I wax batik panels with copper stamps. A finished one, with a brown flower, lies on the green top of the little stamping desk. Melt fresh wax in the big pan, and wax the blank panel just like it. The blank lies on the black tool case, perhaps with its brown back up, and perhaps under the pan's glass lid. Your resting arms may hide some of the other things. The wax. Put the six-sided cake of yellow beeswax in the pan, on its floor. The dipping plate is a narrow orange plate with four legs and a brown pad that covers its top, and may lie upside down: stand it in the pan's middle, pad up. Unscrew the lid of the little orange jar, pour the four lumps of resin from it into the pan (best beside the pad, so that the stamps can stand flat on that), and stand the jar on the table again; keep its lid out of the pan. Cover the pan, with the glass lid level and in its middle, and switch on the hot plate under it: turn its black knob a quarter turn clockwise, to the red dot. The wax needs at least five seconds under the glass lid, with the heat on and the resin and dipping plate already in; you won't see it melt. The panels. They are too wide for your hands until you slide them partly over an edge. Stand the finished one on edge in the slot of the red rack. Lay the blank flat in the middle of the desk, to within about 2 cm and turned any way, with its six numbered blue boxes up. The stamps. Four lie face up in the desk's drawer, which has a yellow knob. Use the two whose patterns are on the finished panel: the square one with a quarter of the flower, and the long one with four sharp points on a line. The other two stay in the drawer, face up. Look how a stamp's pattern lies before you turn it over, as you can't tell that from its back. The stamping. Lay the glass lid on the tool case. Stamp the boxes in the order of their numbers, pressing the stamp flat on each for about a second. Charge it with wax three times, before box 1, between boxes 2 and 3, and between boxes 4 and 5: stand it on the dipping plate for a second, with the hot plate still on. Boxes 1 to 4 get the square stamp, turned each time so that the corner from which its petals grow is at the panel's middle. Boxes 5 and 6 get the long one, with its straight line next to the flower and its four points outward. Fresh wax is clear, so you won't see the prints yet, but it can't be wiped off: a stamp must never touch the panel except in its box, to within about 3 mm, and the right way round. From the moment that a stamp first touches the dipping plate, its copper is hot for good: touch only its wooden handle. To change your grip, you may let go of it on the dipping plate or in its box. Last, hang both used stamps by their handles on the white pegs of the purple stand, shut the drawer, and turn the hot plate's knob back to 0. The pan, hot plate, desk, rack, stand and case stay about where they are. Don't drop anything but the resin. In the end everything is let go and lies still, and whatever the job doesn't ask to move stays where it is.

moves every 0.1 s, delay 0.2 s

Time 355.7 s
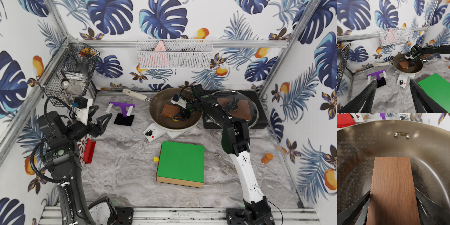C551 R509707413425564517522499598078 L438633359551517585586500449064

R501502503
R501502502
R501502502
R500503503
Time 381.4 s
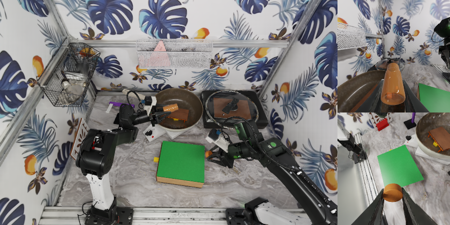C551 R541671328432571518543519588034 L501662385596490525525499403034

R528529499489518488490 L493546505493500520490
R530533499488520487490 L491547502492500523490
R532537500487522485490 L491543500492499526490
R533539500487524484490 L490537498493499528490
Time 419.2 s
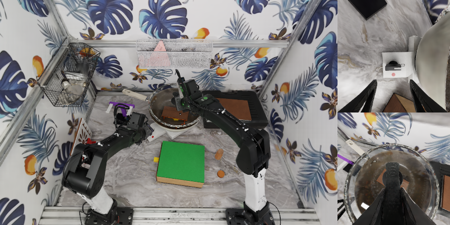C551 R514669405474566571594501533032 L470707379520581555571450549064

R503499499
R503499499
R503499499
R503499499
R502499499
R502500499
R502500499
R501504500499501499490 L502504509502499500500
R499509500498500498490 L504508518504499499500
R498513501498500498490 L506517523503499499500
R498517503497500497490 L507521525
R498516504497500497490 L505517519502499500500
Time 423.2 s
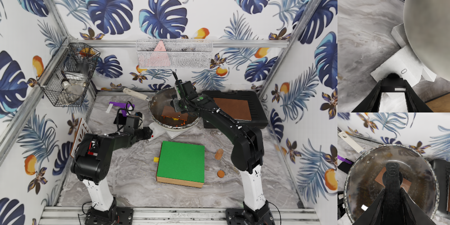C551 R512676407477569568594500533032 L472717387540571558591461485040

R502505499 L507498494516531510490
R502505498 L507498493516530509490
R502505498 L507499492515530509490
R502505498 L507499492515530509490
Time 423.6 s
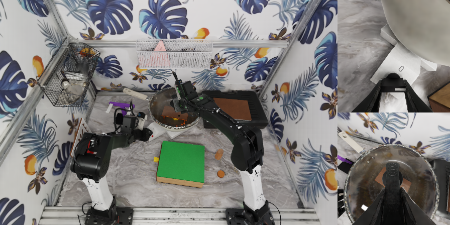C551 R512676407477569568594500533032 L472717387548568555587471459040

R501505498 L507499491514530509490
R502505498 L507500490514530509490
R501505498 L507500490514530509490
R502505499 L507501489514530509490
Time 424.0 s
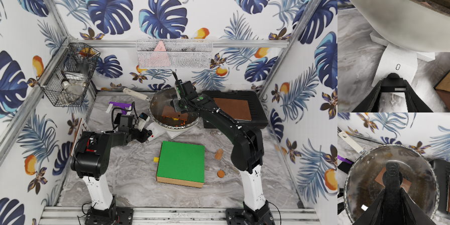C551 R512676407477569568594500533032 L472717387556565551576483437040

R502505499 L507501489514530510490
R501505498 L505500492511523508490
R501505499 L503499496509516505490
R501505499 L504498496506510503490
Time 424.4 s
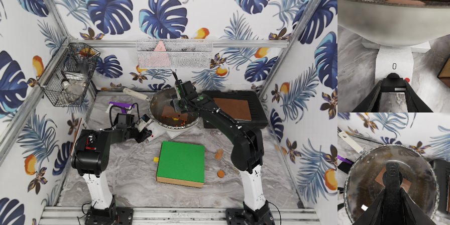C551 R512676407477569568594500533032 L472717387562564544560496420040

R501504499 L504498496504507502490
R501504499 L504499496504506502521
R501504499 L503499496504506502521
R501504499 L504499495503505501514
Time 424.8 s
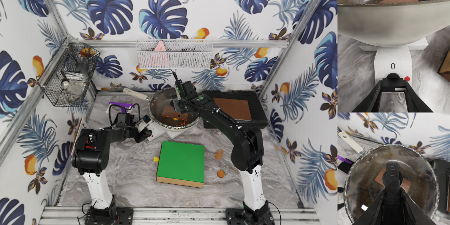C551 R512676407477569568594500533032 L472717387564564542555501417043

R501504499 L505499494501504499500
R501504499 L505499493500503498500
R501504499 L505499494499503498500
R501504499 L501495488497501497500
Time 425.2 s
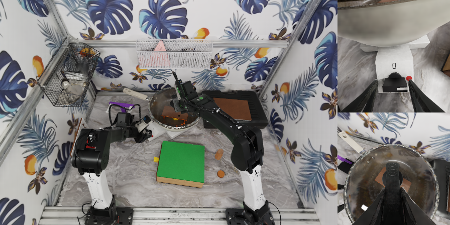C551 R512676407477569568594500533032 L472717388563565543553505415060

R501504499 L495492481494499496500
R501504499 L491488479494498496500
R501504499 L487483482495497496500
R501504499 L488481487497496496500
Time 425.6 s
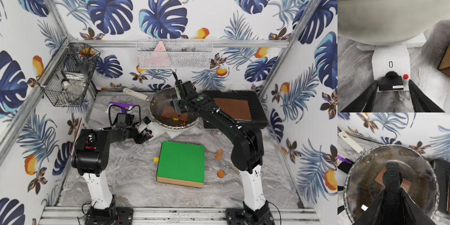C551 R512676407477569568594500533032 L472717385564565541552503415060

R501504499 L490485487497497497500
R501504499 L493489487496497497500
R501504499 L495492489496498497500
R501503499 L495492492498498498500
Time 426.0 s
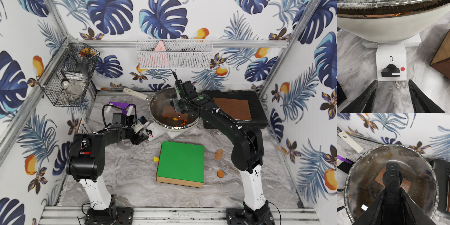C551 R512676407477569568594500533032 L468712383563565542554501416060

R501504499 L495491494499498498500
R501503499 L494488495500497498500
R501503499 L493487497501497498500
R501503499 L495490496501497498500
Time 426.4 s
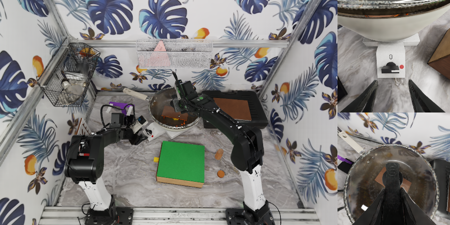C551 R512676407477570568594499533032 L467711382563565542555500417060

R501503499 L496493496
R501503499 L498495496
R501503499 L498494498
R501503499 L498493498
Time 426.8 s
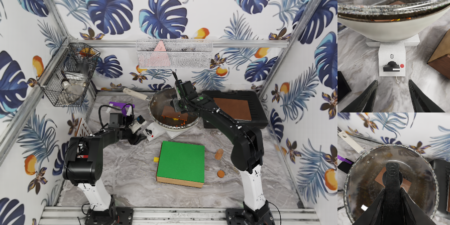C551 R512676407477570568594499533032 L466710382563565543556501417060

R501503499 L498493498
R501503499 L499494498
R501503499 L500496499
R501503499
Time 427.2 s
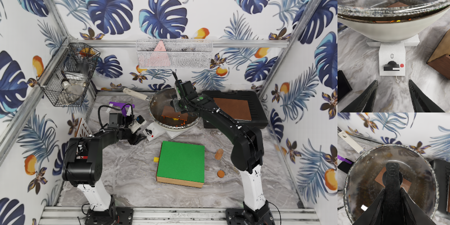C551 R512676407477569568594499533032 L465709381563564544557501418060

R501503499
R501503499
R501503499
R501503499
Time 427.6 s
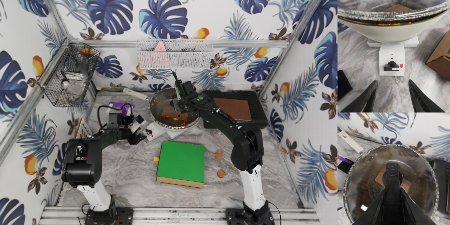C551 R512676407477569568594499533032 L465708381563564544558500418060

R501503499500501500534 L501503485496505506500
R501503499500501500534 L503505470492509511500
R500501499499501501529 L503505471493508511500
R497498497497501505500 L505500467494511514500
R495499496496501506500 L509496463494514517500
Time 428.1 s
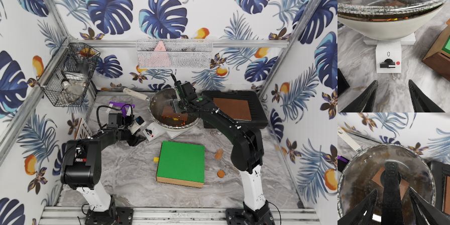C551 R513677407480569570594493534064 L465708377562567540555498417060

R495499496496501507500 L508497468494513515500
R495499496497501506500 L508492467495514516500
R496499497497501505500 L507490465495515518500
R496498497498500504500 L505492472496513515500
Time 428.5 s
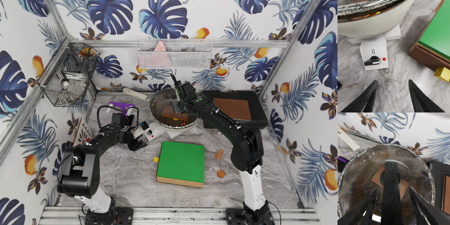C551 R513677407480569570594493533065 L468706367559575530545500411060

R500493491497499502500 L506489469496515516500
R504487486496499499500 L505489467495516518500
R509475485497506503500 L506486463494518520500
R513461487499512508500 L508483461494520520500
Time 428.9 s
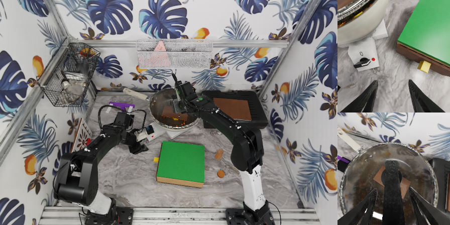C551 R513678406479571567595498532065 L472702359553582521533502406060

R516450492502517514492 L504486464494521521500
R518440495505520518492 L502489465494521521500
R523439500507523520491 L501494471495522521495
R527443503507524520495 L500498476495523521495
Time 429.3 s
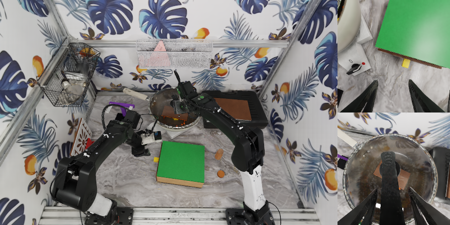C551 R516677402481576562597505523060 L477697350543590509514504401060

R535452507506525520493 L505512491498518516500
R540459509505525519495 L511524503501514511500
R545467510504524519493 L506529499499509509500
R546474509504524519495 L501528492496507508500
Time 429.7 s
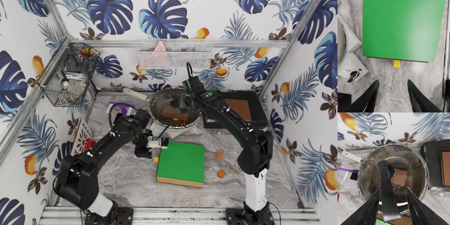C551 R522667401481573566597523502050 L480695345532595502494504400055

R546480510503522518493 L497521490496505507500
R544481513504521518495 L496515493496504507500
R531478512506516515500 L497510496497503506500
R531480511507515514494 L497509496498503505500
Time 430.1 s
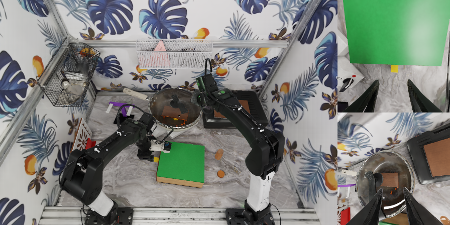C551 R537666403487573567590536477041 L482701344529596499489502401055

R533482512507515514494 L497508496498503505500
R531482511507513512500 L497507496498503505500
R536482514507514512495 L497507496498503505500
R537484515507515512495 L498505498498502503500
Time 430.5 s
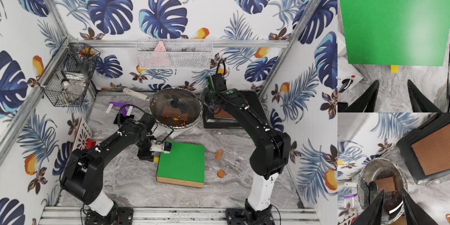C551 R548668406490574566580546461035 L482701344528596499488502401055

R534485513507514511500 L498501498
R535487515507515511495 L499499499
R536489516507515511495 L499498499
R534490516506514510500 L500498500
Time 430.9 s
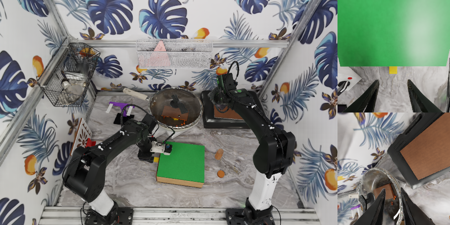C551 R559671409493575566568552448029 L481703343525597497486500401055

R536496517505515510494 L501498501
R537502518504515510494 L501498502
R533506518503514509500 L501498502
R534513520501515510494 L501499501
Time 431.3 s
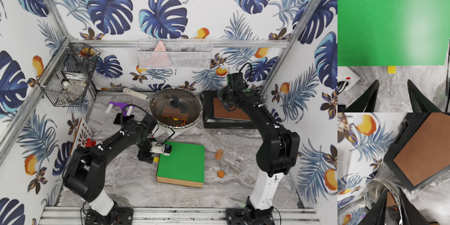C551 R571671412496574567552559438022 L481703343524597496486499401055

R534515522500517510494
R528509521502515508500
R529505523503517509495
R529504524503519510495
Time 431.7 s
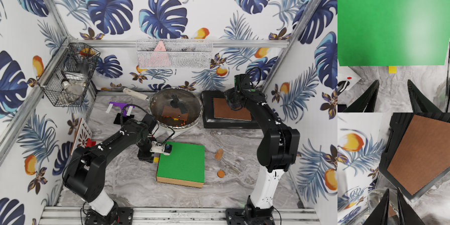C551 R582679416499577564534560428015 L481703343524597496486500401055

R529505527502522512495
R528510526500523512500
R524515522498522511500
R521516520498520508500
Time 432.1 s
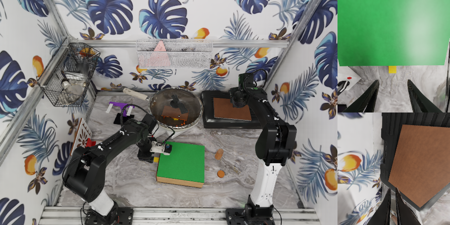C551 R590683422502578563512562423008 L481703343524597496486500401055

R517511513499515504500
R513508514500509501500
R511505515502506498500
R510502519504504497500
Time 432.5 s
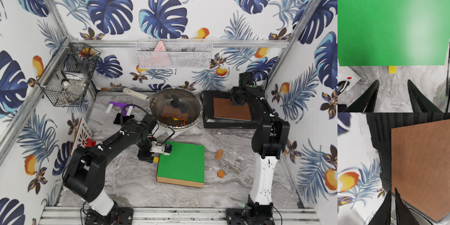C551 R594690427503581559492559419006 L481703343524597496486500401055

R510504516503503496500
R510502515503502496500
R510499513503502496500
R509498511503501496500
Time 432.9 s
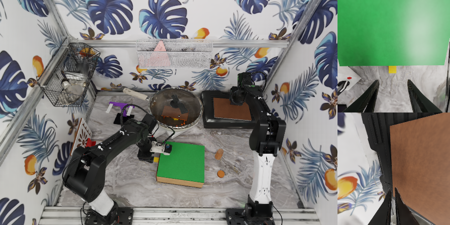C551 R594693431504581558489558419006 L481703343524597496486500401055

R509499510503501495500
R509501511503501495500
R510502511503501495500
R509500510503501495500
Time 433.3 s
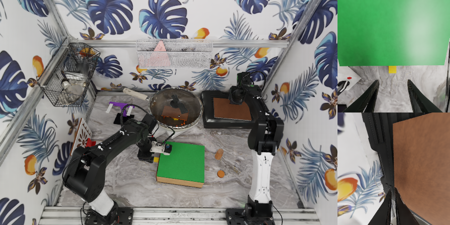C551 R594694433504581559489559420006 L481703343524597496486500401055

R509497508503501495500
R509494507504501495500
R509493507504501495500
R509493506504501495500
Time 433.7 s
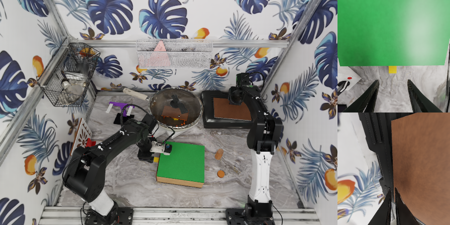C551 R595696434504581558489558419006 L481703343524597496486500401055

R509493506504501495500
R509494506503501496500
R507495505503501497500
R505496504502500498500
R502498503
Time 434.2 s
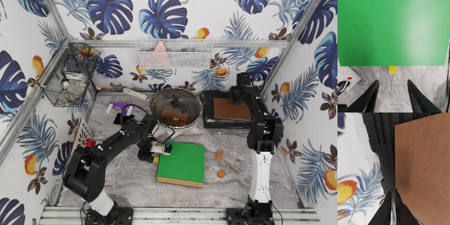C551 R596695435506580560489560421006 L481703343525597496486500401055

hold
hold
hold
R499502500
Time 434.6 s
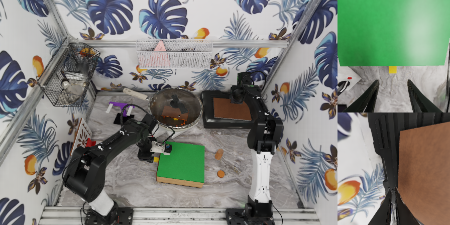C551 R597694436507579561491561422006 L481703343525597496486500401055

R499502499
hold
hold
hold
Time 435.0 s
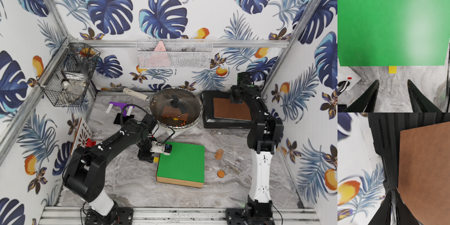C551 R597694436507579561491561422006 L481703343525597496486500401055

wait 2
R499503505501500500500 L505508506503500499500
R499505511503500500500 L509516511505499498500
R499510516503500500493 L510527508504499498500
R500514518503500500493 L509537502501499500500
R499514515 L505534496498500502500
R499513510501500500500 L501526492496500503500
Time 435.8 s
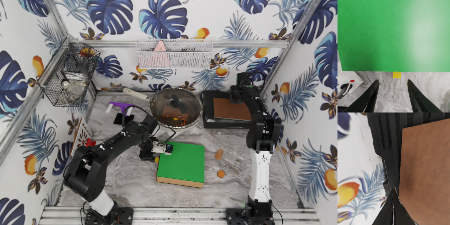C551 R597697439507578562491562422000 L483707345527596500486504401055

R499510507500500500500 L500515495
R499508505500500500500 L498509496
R499507503 L498508496
R499507501499500500500 L498508496
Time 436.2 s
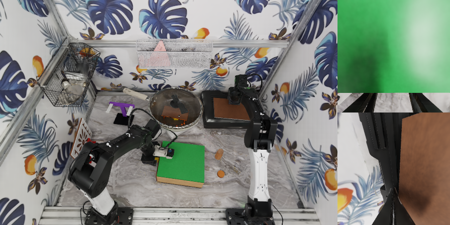C551 R597702441507579561491562422000 L484713344526597497485501401055

R499506501 L497508495498499502460
R499506501 L497508495498499502460
R499504501 L498506496498499502480
R499502501 L498505498
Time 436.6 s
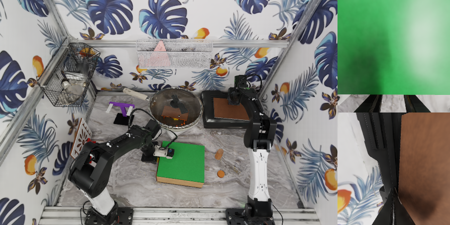C551 R597703441507579561491562422000 L484714343526597497485501401028

R499502500 L498505498
R499502500 L498505498
R499503500 L488505498499501503506
R499502500 L478506498499503504500
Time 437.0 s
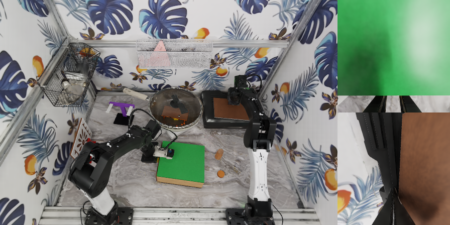C551 R597703442507579561491562422000 L484714343526597497486501401020

R498505492496500501500 L465506499499503504500
R498508485492500501500 L453505501500504505500
R499509479489500501500 L445505502500503507500
R498509473487500502500 L444505502500504508500
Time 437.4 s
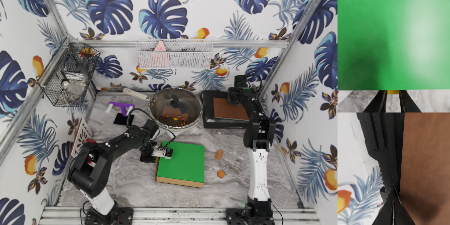C551 R597703442508578562491562422000 L481714344527596496485500401020

R498510470485500502500 L444505502500504509500
R498509468485500502500 L443505502501504509500
R498509463483500502500 L442505502501504510500
R498510461482500502500 L442505502501504510500
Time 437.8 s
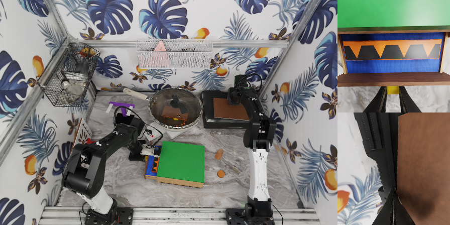C551 R597703440507581559490559420000 L468714346527596496485500401020

R498510457481500503500 L442505502501504511500
R498510456480500503500 L442505503501504511500
R498509455480500503500 L444505503501503512500
R498509456480500503500 L445505503501503512500
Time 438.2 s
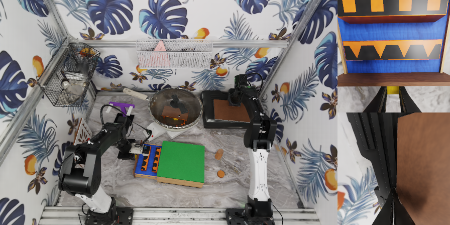C551 R597703436507584553490554416000 L455714347526596497486501401020

R498508455480500503500 L449504503500503512500
R498508455481500503500 L451504503499503512500
R499507460483500503500 L454504502499503512500
R499506465486500503500 L456504502499503511500
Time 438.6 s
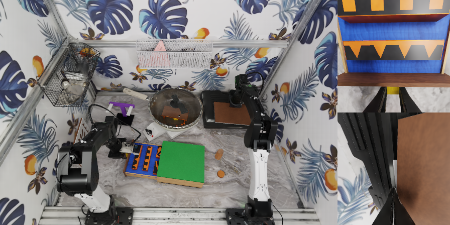C551 R597703431507588546490547412000 L444714349525597498486502401020

R499500471489500503500 L463504502500502510500
R499493474492500502500 L468504502500501510500
R499488476494500502500 L476504502500501509500
R499484478495500502500 L480504501499500509500
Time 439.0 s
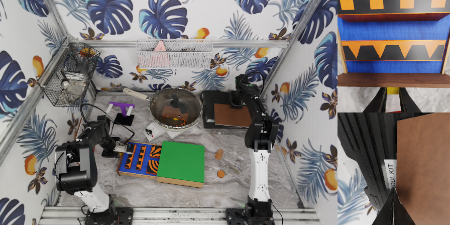C551 R597703428506591542489542410000 L437714350523597499487502401020

R500480481497500502500 L482504501499500509500
R500478485 L482504501499500509500
R500475487 L483504501499500509500
R500475489501500502500 L483504501499500509500
